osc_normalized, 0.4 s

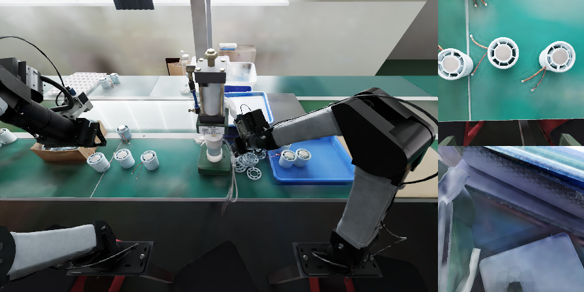R 406 -74 43, 59 28 -76, 43 -90 0, 0. L 246 385 221, 40 -1 -92, 0 -100 1, 76. Camera -79 11 565, 67 0 -74, 1 -100 0

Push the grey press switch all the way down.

[-0.051, -0.108, 0.340, -0.012, -0.023, -0.023, -0.71, 0.000, 0.000, 0.000, 0.000, 0.000, 0.000, -0.64]
